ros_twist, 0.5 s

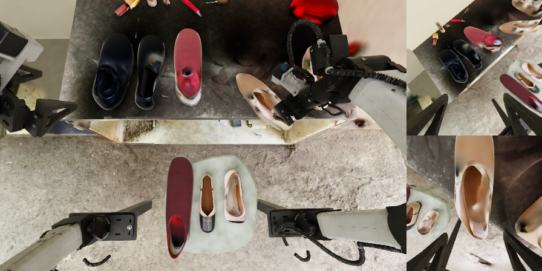R 349 -268 101, 13 10 -99, 61 -79 0, 93. L 305 282 313, 51 -37 -77, -67 -73 -9, 93. Camera 135 2 638, 23 -1 -97, -2 -100 1

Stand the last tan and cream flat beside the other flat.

right_twist: {linear: {x: 0.000, y: 0.000, z: 0.000}, angular: {x: 0.00, y: 0.00, z: 0.00}}
right_gripper: {position: 0.093}
left_twist: {linear: {x: -0.015, y: 0.090, z: -0.009}, angular: {x: 0.01, y: 0.24, z: 0.96}}
left_gripper: {position: 0.094}
